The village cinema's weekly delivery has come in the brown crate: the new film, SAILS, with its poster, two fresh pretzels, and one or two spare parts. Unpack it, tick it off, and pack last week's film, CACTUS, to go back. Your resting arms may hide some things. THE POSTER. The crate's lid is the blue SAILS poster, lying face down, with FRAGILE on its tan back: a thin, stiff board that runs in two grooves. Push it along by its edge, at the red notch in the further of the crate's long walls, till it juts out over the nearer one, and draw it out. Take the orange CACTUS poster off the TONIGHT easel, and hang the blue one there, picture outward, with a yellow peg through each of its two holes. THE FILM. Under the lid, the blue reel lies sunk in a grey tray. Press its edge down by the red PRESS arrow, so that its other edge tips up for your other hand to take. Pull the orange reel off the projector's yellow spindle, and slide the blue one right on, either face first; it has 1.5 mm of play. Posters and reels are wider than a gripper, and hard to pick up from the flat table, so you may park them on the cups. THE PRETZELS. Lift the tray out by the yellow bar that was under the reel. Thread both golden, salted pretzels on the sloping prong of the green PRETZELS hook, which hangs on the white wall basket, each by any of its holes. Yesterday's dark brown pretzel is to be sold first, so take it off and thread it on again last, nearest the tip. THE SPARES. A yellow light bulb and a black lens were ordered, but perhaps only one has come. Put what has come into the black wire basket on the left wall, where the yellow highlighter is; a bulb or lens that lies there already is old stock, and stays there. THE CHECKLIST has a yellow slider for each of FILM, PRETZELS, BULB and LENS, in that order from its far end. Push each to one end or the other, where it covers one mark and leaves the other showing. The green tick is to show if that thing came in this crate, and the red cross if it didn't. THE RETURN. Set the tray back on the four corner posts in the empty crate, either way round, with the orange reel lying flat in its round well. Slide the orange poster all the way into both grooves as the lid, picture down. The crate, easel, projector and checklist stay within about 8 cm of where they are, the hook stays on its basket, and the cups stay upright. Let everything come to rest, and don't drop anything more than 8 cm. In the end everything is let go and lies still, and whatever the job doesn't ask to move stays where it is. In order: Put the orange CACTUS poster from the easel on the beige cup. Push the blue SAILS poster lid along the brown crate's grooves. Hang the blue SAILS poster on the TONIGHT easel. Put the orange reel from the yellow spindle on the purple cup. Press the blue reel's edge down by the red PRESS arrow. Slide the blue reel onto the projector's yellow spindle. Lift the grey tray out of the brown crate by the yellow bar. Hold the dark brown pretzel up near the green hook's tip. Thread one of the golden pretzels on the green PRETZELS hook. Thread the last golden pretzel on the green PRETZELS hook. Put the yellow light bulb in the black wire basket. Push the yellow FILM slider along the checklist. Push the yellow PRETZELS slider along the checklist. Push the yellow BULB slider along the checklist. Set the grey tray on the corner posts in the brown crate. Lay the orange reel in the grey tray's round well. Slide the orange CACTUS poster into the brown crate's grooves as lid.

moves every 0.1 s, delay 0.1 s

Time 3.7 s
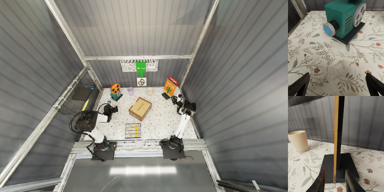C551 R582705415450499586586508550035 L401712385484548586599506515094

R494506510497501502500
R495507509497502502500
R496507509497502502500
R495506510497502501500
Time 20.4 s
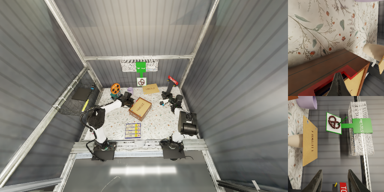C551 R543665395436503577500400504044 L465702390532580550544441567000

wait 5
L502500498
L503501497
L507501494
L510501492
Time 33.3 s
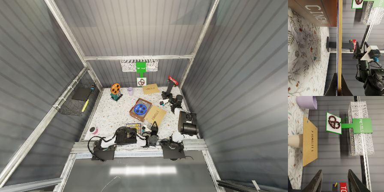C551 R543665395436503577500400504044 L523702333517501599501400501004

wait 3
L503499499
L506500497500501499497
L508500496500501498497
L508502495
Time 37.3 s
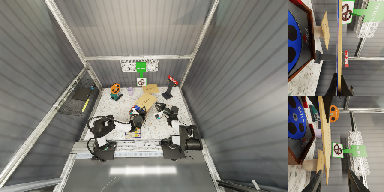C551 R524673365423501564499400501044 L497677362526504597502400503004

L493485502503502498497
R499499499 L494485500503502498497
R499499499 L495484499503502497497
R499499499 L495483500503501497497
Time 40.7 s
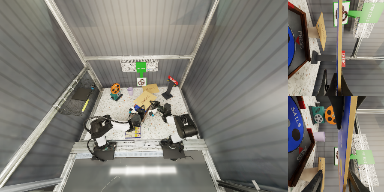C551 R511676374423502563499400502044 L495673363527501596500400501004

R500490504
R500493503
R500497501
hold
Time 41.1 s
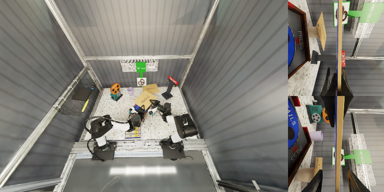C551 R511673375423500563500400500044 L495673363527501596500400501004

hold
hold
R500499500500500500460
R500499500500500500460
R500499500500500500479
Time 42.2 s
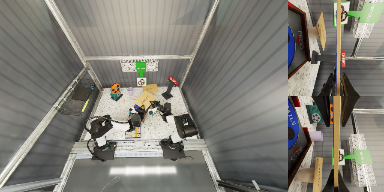C551 R511674375423501563500400502004 L495673363527501596500400501039

R500497500
R500497500
R500496500
R500497500
R500497500 L492500488500497500500
R500497500 L483499475500494499500
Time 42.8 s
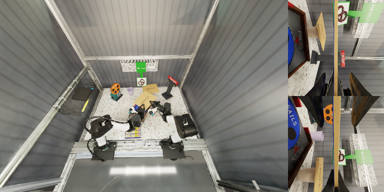C551 R511674375423501563500400502004 L495673363527501596500400501040

R500497500 L480499473500493499500
R512493505497501505498 L486503466500499504500
R524490509493502510498 L492508464499505508500
R528489510491502512498 L496513465499508511500
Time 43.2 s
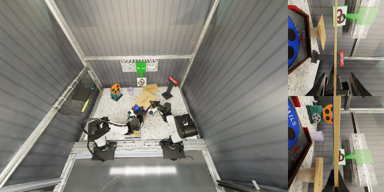C551 R514673376424500565503400504004 L492672353526500596500400501040

R529488509489501514498 L486506485499509515500
R525488507488499516498 L474500506500508518500
R524489507487498516498 L468497516500508519500
R525490508487499516498 L469498519500510520500
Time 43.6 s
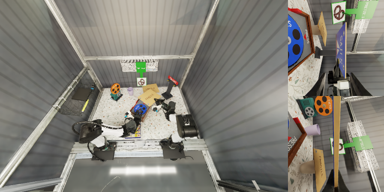C551 R523669380427497568515402512004 L487669350532501595505400500040

R525493509486499516498 L474504517499513523500
R526496509485499516498 L476510516498514525500
R528498511483499516498 L476511515497515526500
R529501512482499517498 L477512514497517527500
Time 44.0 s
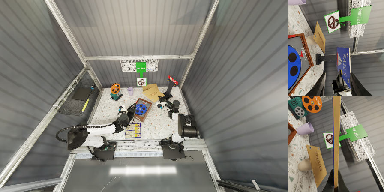C551 R534663384430492571531407521004 L473662360536503593519402496040

R526503511482499516498 L480514512496517526500
R526505512481499517498 L481511512496518525500
R527505512481499518498 L483507512497519524500
R526506513482500517498 L484500512498518521500
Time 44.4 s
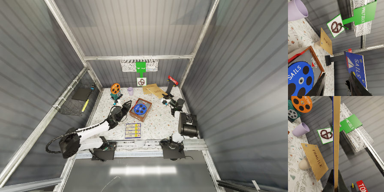C551 R544660388432490573545416530004 L462662368543514589538408496040

R525509513482500517498 L483496511499519520500
R523512513482500518498 L483496510499520520500
R522513512482501517498 L482496509500519519500
R521517512482501517498 L482495509500518519500
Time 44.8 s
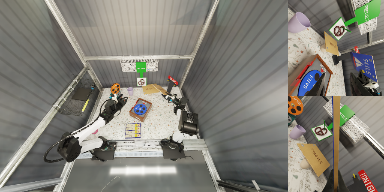C551 R552659391436490576557428539004 L452657375549521585552415491040

R519518512483502517498 L482497510500518519500
R518521513483502518498 L480498513500517519500
R517525513483502518498 L478502516500515518500
R517525514483503518498 L478504516500514518500
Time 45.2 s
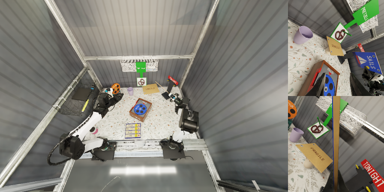C551 R557662394438490578568443546004 L442652382553527580563424483040

R517525514484504518498 L478504517501513517500
R518528514483504518498 L477506519502513518500
R518532515482505519498 L476508521502513519500
R516530513484504517498 L482511515501512517500
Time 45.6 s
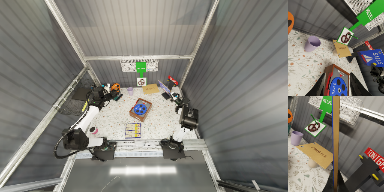C551 R561667398441492581576460551004 L432650391554533577573436476040

R516532513484505518498 L482514516500511517500
R517533514483505519498 L481516518500511517500
R515528512485504516498 L484513516500509514500
R515530512485504516498 L482515518500509515500
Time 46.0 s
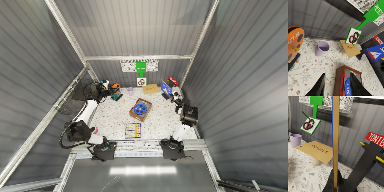C551 R565674401445494583582480553004 L424651399552540575581449471040

R516532512484504516498 L481515519500509516500
R514531511486504514498 L484512517500508513500
R513534517485504514498 L481515519500508513500
R511534523486503514498 L480516520499509514500
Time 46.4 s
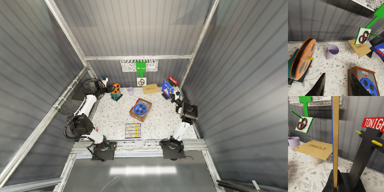C551 R568679404448496585585495552004 L417653405550545574586462466040

R509530521488503511498 L485513517499508512500
R505529523489502509498 L485517515498509513500
R502526524491502506498 L487520511497510514500
R500523527493501504498 L485519513498510514500
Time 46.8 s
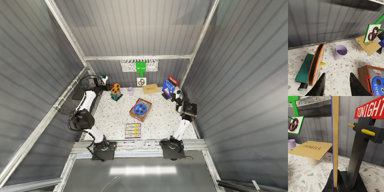C551 R571682411450497586586503550004 L412653412548550572588473461040

R498524519492501504498 L488520507497508510500
R500526510492501504498 L490521504496507509500
R503526506492501503498 L492518503496506508500
R504525505493501503498 L492515505497505508500
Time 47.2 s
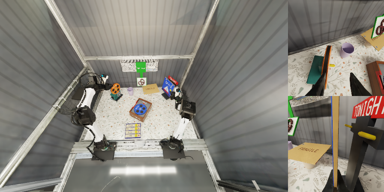C551 R571683416450497587586505550004 L408655417547554570587484454040

R504524505493501503498 L491516504496504507500
R504523503494501503498 L491518504496504506500
R504523503494500502498 L491518504496503506500
R504522503494500502498 L491518503496503505500
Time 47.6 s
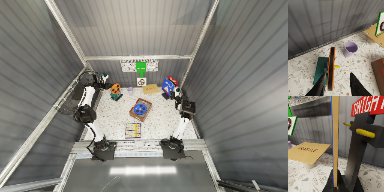C551 R572684417450497587586506550004 L406656419546557569587490451040

R503522503494500502498 L492517503496503505500
R502522502494500502498 L494515502496503504500
R502523501494500502498 L496515500496502502500
R502523501494500502498 L497515498495501501500
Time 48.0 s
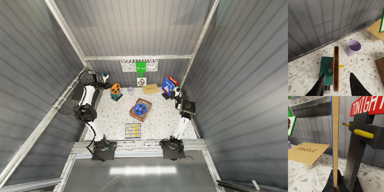C551 R572684418450497587586505550004 L405657420545558568586494449040

R501522501494500502498 L498514498495501500500
R501521500494500502498 L498514498495501500500
R501519500495500502498 L498513499496500500500
R501512499496500501498 L498512499496500500500
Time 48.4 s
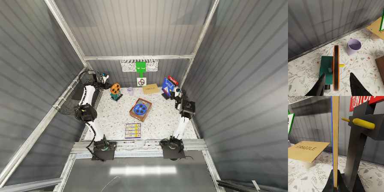C551 R572688419450500587586509550004 L404658420545560567586493449040

R501506499 L498509499
L499506499
L500502499
hold
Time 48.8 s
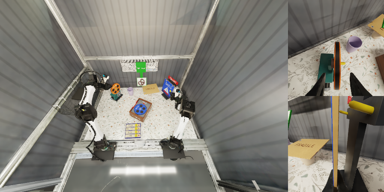C551 R573689419450501587586511549004 L404660420545562565586491449040

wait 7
R501499501
R503500502501499500498
R504501503501498500498
R506501504
R504501504
R501503503
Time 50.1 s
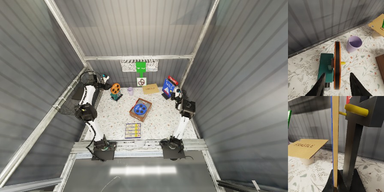C551 R574689419450501587586509549004 L404660420545562565586492449040

R499503502
R499503503
R499503503
R499503503
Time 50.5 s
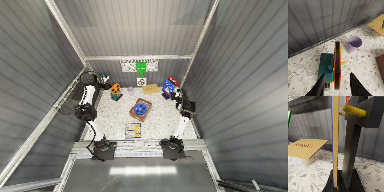C551 R574689419450501587586509550004 L404660420545562565586492449040

R499503502
hold
hold
R500498501
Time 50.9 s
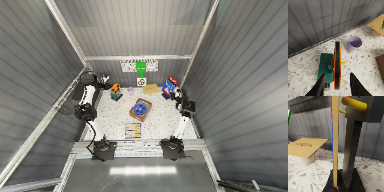C551 R574690419449501586586510551004 L404660420545562565586492449040

hold
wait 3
R502501501
R504502501
R505501502
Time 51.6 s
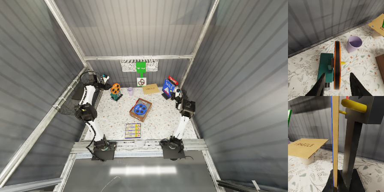C551 R574690420449501586585510551004 L404661420545562565586491449040

R507501502
R508500503
R508501503
R508502503
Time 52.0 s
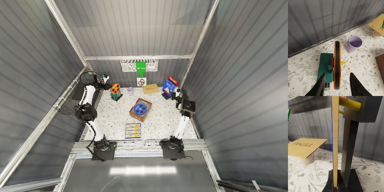C551 R576691421449500586585509551004 L404661420545562565586491449040

R508504504
R508503503
R509503504
R509504504
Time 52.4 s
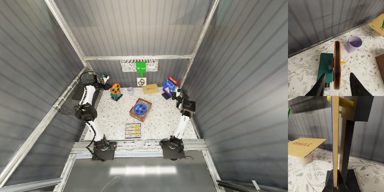C551 R577691422448500585585508552004 L404661420545562565586491449040

R509504504
R507503503
R506502502
R505502501
